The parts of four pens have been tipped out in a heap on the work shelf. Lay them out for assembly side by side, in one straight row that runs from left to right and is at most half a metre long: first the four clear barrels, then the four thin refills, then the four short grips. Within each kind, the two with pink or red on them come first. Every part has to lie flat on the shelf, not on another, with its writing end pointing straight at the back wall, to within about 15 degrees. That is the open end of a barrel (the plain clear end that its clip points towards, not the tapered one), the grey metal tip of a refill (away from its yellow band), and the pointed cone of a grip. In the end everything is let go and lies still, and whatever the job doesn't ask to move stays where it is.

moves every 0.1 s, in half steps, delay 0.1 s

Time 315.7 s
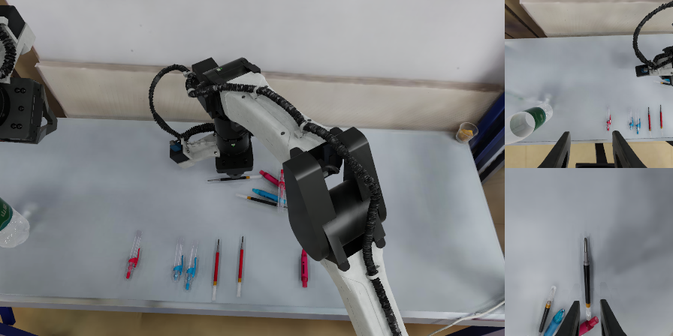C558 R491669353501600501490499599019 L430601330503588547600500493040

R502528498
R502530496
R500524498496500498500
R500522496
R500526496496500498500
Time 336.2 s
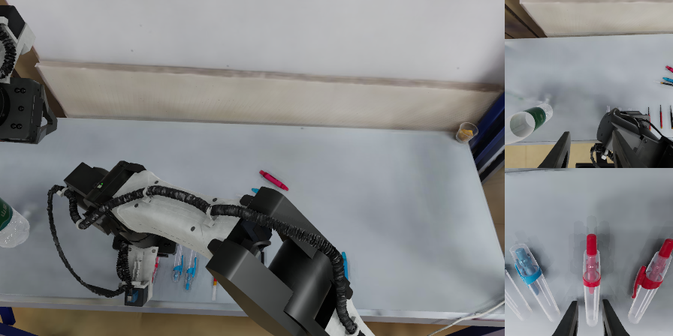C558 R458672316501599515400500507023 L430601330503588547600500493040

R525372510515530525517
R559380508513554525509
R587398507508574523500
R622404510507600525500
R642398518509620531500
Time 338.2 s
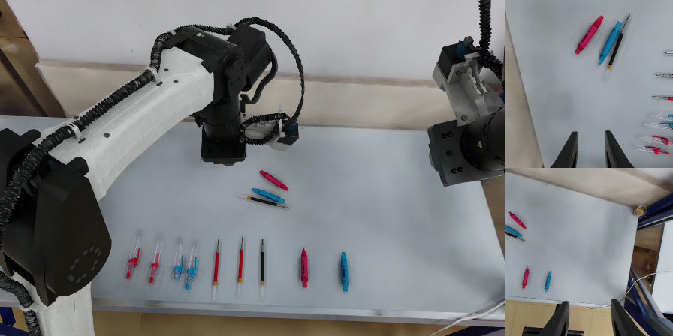C558 R566602320508588546599487508039 L496646350503599512485513402026

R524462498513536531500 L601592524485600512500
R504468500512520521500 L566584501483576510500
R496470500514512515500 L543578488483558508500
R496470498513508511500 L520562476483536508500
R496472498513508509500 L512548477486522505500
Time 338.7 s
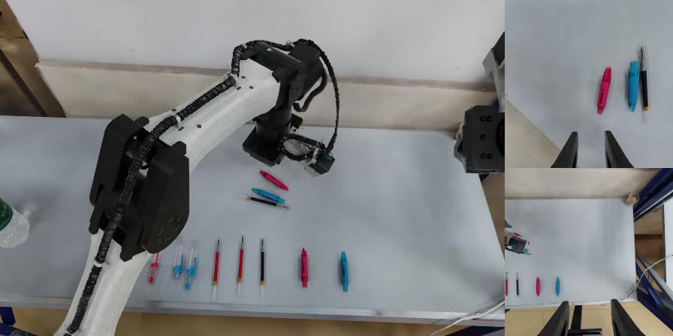C558 R569601320505589545600497496039 L510661355503600508444508418026

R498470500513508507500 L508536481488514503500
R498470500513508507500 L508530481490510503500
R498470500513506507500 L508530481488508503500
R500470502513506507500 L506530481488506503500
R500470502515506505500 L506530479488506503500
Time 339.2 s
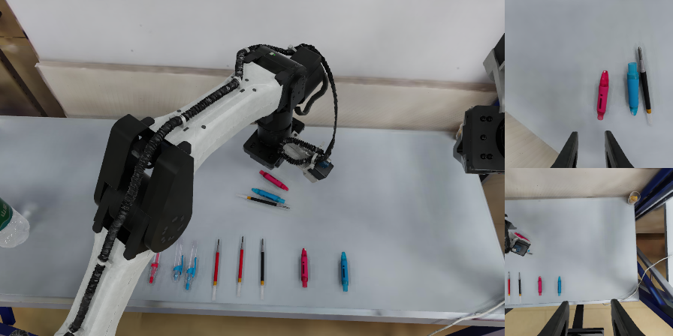C558 R569601320504589545600498495039 L511661356503600508441508420026

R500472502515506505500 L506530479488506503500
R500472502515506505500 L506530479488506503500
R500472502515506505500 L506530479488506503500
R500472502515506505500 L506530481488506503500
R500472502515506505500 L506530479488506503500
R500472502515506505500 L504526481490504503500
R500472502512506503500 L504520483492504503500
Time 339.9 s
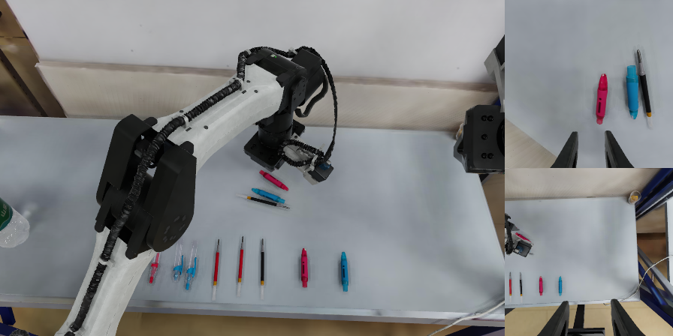C558 R569601320503589545600499494039 L511663355503600506440507420026

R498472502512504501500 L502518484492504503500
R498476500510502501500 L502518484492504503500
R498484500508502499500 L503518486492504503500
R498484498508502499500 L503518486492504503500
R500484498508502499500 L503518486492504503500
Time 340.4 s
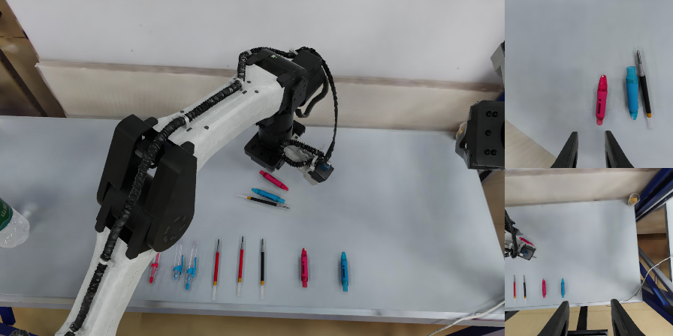C558 R569599320503588547600501493039 L511663355503600506440507420026

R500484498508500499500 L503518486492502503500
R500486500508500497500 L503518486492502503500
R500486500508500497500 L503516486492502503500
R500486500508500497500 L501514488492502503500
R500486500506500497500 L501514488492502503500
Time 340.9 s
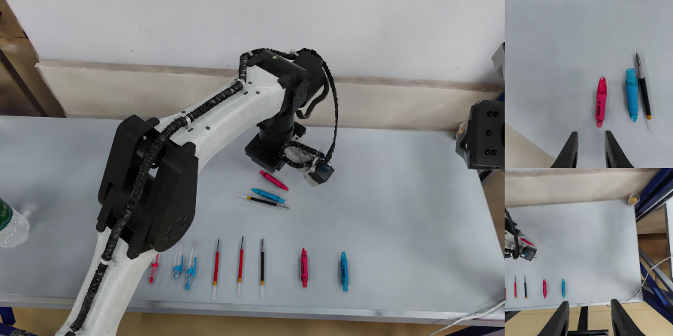C558 R569599320503588547600501492039 L511663355503600506440506421026

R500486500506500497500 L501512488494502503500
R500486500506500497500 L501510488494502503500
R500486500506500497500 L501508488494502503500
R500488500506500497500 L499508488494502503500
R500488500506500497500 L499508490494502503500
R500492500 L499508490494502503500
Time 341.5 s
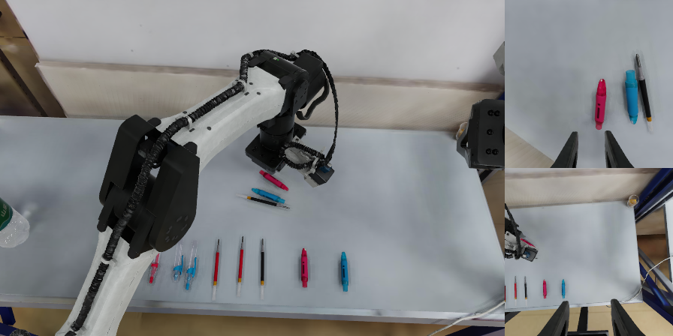C558 R569598320503588548600501492039 L511664354503600505439506421026

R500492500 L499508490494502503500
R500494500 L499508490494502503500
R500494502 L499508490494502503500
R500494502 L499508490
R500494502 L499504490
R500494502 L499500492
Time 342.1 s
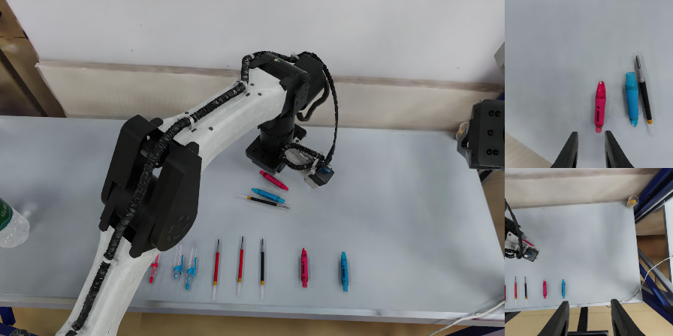C558 R569598320503587549600501492039 L512665354502600504439504421026

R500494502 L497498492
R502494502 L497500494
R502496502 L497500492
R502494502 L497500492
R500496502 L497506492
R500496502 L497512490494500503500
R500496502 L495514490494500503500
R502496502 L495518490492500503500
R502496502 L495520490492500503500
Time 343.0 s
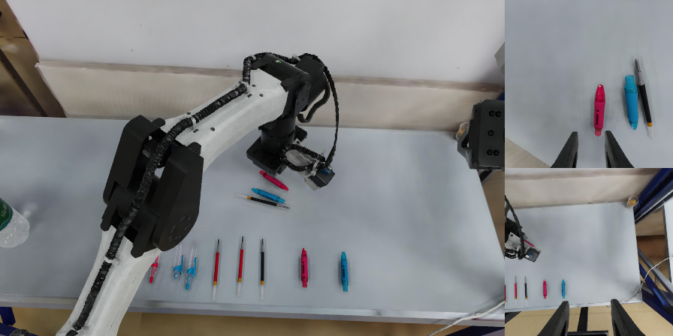C558 R569598320503587549600501492039 L512666354502600503439504421026

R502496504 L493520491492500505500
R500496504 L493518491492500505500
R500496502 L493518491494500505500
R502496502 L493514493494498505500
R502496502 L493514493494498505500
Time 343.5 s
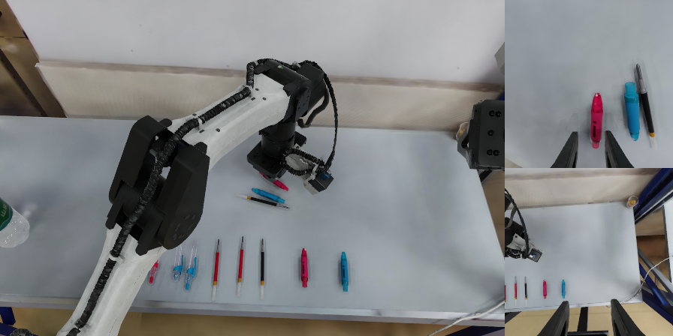C558 R569598320503587549600501492039 L512670353501600500438501421026

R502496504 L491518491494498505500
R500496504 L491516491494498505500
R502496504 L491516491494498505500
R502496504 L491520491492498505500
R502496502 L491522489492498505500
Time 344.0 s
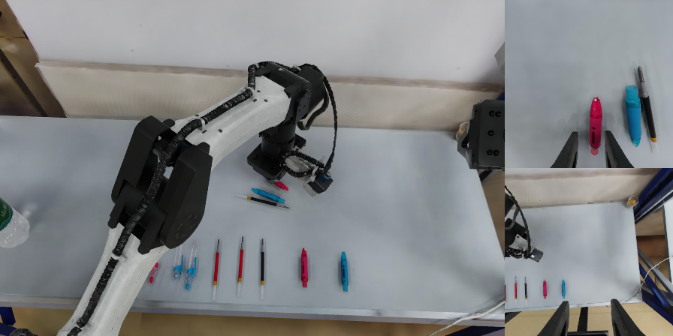C558 R569598320503587549600501492039 L511671353500600499438499421026

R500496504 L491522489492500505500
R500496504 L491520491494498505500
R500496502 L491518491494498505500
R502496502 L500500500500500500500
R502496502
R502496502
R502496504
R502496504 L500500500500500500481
